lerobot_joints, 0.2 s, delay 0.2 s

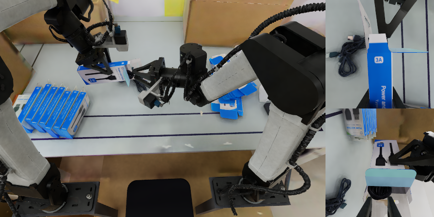R joints 29 106 41 53 -45 -99, 330 50 137, 27 95 -15, 3 14 99, 21. L joints -9 107 95 -76 25 80, 341 136 155, -4 -42 -91, -100 1 4, 22. Camera -75 -8 554, 55 -4 -83, -4 -100 2
{"right_j1.pos": 28.6, "right_j2.pos": 106.3, "right_j3.pos": 41.0, "right_j4.pos": 53.2, "right_j5.pos": -44.6, "right_j6.pos": -98.9, "right_grip.pos": 22, "left_j1.pos": -9.4, "left_j2.pos": 107.2, "left_j3.pos": 95.0, "left_j4.pos": -76.0, "left_j5.pos": 25.1, "left_j6.pos": 80.2, "left_grip.pos": 23}

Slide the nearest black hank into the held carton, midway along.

{"right_j1.pos": 28.9, "right_j2.pos": 106.6, "right_j3.pos": 41.8, "right_j4.pos": 53.7, "right_j5.pos": -42.8, "right_j6.pos": -98.2, "right_grip.pos": 22, "left_j1.pos": -9.4, "left_j2.pos": 107.2, "left_j3.pos": 95.0, "left_j4.pos": -76.0, "left_j5.pos": 25.1, "left_j6.pos": 80.2, "left_grip.pos": 21}
